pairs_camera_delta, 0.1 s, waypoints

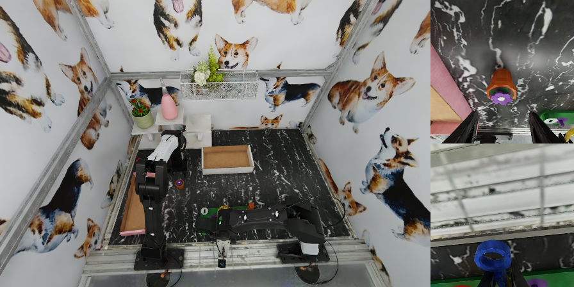R 37 414 783, 2 60 80, -100 -6 7, 15. L -188 168 919, 1 82 57, 100 -3 3, 55. Camera 895, 0 -65 -76

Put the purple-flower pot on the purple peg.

R: position x=+1 y=+1 z=-8 rotation rx=-0.3 ry=-1.4 rz=-0.8 grip=-1 | L: position x=-1 y=+7 z=-2 rotation rx=-1.4 ry=+0.0 rz=-0.6 grip=+1
